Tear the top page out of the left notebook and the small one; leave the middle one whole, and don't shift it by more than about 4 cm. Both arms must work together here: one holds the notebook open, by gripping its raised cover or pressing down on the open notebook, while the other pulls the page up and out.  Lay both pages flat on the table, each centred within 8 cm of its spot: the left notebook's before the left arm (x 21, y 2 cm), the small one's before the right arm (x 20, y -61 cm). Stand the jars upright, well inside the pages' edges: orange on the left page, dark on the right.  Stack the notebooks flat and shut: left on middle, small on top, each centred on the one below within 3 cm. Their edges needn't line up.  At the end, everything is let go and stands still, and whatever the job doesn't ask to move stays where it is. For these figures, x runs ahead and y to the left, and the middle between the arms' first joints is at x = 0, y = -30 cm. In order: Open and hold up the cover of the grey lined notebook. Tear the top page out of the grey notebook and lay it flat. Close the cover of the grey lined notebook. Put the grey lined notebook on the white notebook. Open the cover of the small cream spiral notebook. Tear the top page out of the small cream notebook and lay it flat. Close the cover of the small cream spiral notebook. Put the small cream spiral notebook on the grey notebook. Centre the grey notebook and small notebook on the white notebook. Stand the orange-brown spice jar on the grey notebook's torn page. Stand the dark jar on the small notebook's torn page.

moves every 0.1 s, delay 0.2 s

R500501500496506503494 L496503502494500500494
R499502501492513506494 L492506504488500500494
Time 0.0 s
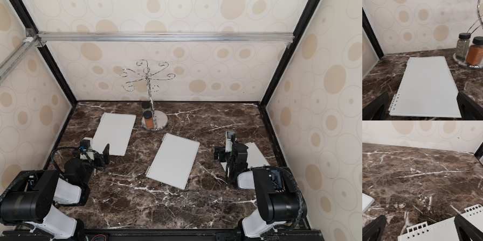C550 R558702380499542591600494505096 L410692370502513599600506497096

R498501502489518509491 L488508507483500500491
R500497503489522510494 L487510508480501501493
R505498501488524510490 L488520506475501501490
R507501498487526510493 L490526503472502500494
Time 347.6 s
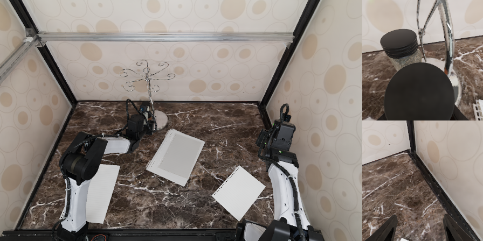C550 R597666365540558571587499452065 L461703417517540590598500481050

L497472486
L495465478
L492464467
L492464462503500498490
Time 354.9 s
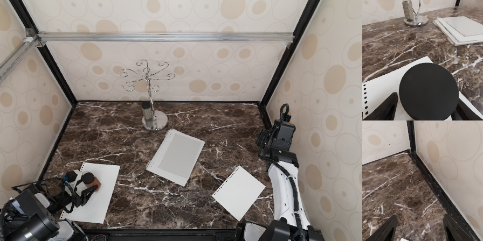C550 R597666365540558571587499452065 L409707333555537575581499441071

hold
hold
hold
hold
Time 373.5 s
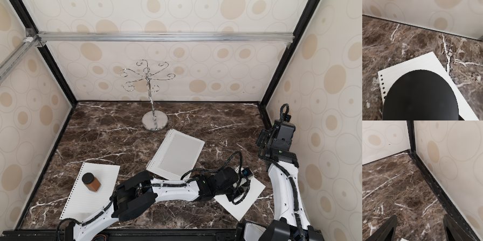C550 R597666366540558571587499452065 L571707332579554529535499406042

L502503495501503499490
L501503495501503499490
L501503495
L501503496
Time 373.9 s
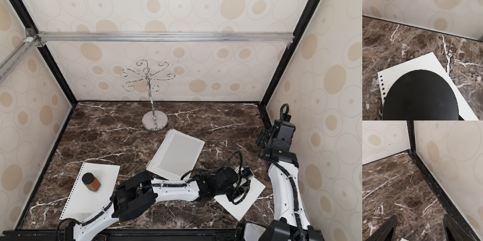C550 R597666366540558571587499452065 L571707332579553529535499406042

L501503496
L500503496
L500503497
L500503497
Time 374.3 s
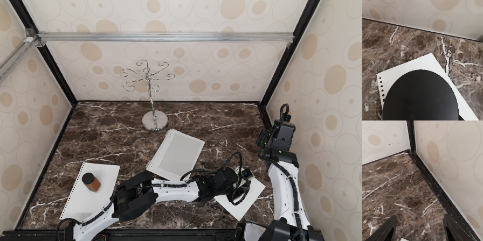C550 R597666366540558571587499452065 L571707331580552529534500406042

L500503497
L499503498
L499503498
L499503498
L499503498
L499502498
L499502498
L499502498
L499502499
L499502498
L499501499500500501514
L498499500500500501508
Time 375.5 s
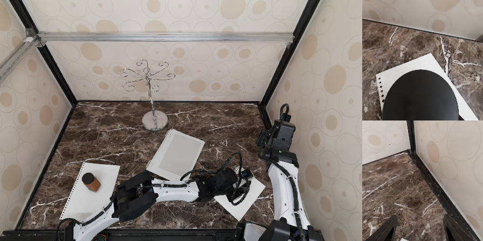C550 R597666366540558571587499452065 L571707331581552528533500406042

L498499501500500501527
L499494507501498499519
L500492510501497498512
L500491511502496498500
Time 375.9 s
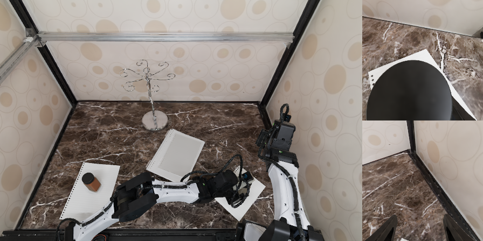C550 R597666366540558571587499452065 L571709328580554525530499405071

L500491512502496498500
L500490512502496498500
L500491511502496498500
L500491510502497498500
L501491508502497498500
L501491506502498498500
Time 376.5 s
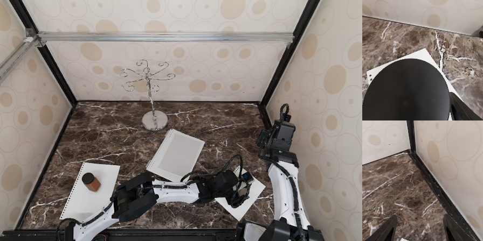C550 R597666366540558571587499452065 L571709328580554525530499405071

L502491504
L502491503
L502491502
L503492502
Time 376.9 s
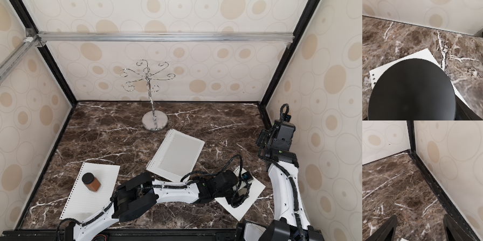C550 R597666366540558571587499452065 L571709329580554527532500405071

L502492502
L502493501
L501495501
L501496501
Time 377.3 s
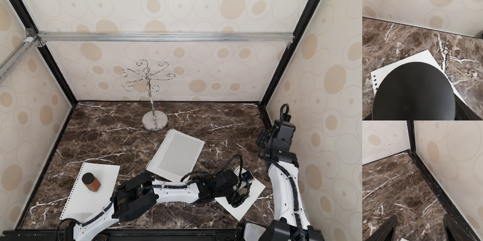C550 R597666366540558571587499452066 L571709329580553527532500405071

L501496501
L500497501
hold
hold
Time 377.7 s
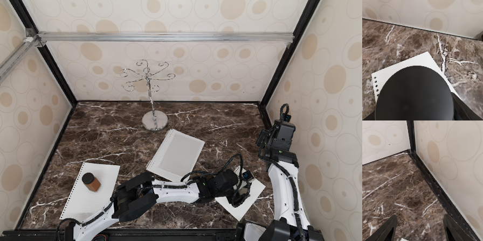C550 R597666366540558571587499452066 L571708329581552527532500405071

hold
L488493496
L477486493
L466480488
L463470488
L474473491
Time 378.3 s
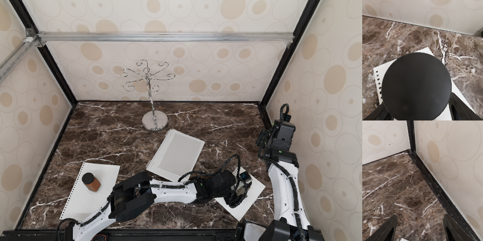C550 R597666366540558571587499452066 L565707328579555527532500405071

L473478491
L470485490
L468494489
L468488489
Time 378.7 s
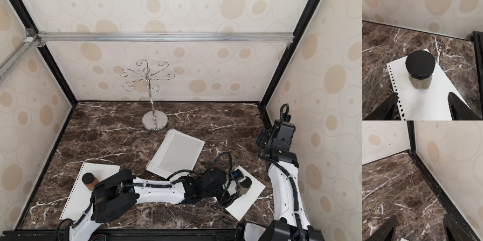C550 R597666366540558571587499452066 L556698325581552527532500405071

L469484489
L469486489
L479491492
L483496493
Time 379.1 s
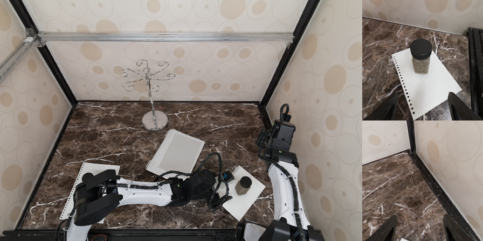C550 R597666366540558571587499452066 L546692321581552527532500405071

L483501494
L480504493
L483500493
L485500494
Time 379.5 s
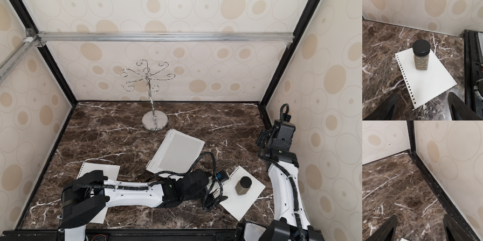C550 R597666366540558571587499452066 L542689320582551527532500405071

L486502495
L486505494499500503500
L486506494499500503500
L486506494499500503500
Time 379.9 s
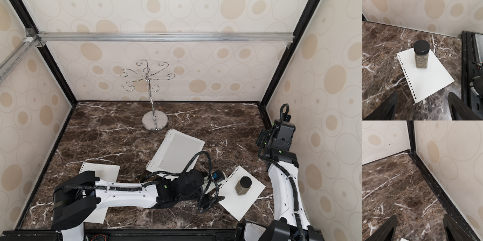C550 R597666366540558571587499452066 L540686319582550528532500405071

L488508495499500504500
L491509496499500504500
L493511497499500504500
L493511497498500504500
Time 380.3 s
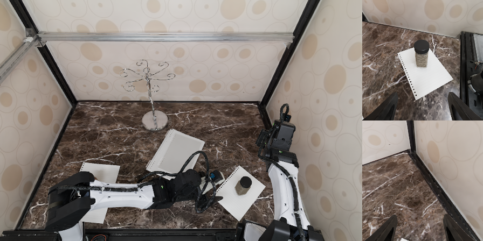C550 R597666366540558571587499452066 L538685319583549528532500405071

L493511497499500504500
L494510497499500503500
L496506498
L498502498
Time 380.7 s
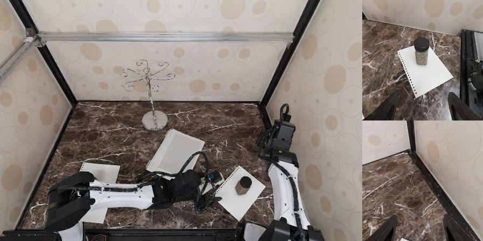C550 R597666366540558571587499452066 L537687318581552527532500405071

hold
hold
hold
hold
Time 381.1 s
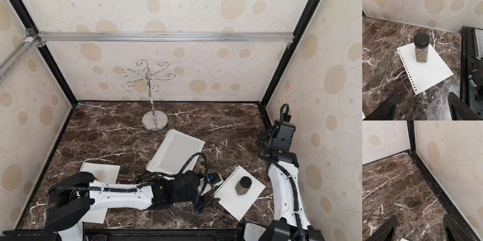C550 R597666366540558571587499452066 L536687318581552527532500405071

hold
hold
hold
hold
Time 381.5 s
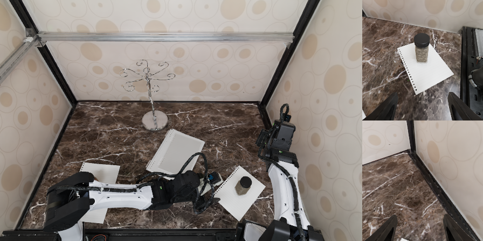C550 R597666366540558571587499452066 L536688318581552527532500405071

hold
hold
hold
hold
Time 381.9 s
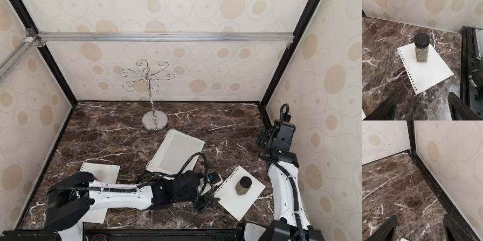C550 R597666366540558571587499452066 L536688318581552527532500405071

hold
hold
hold
hold
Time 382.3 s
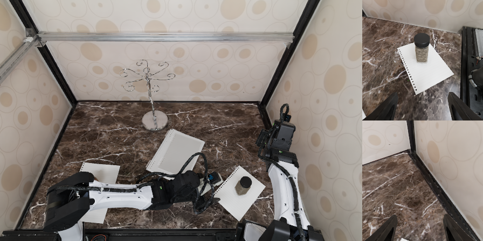C550 R597666366540558571587499452066 L536688318581552527532500405072

done
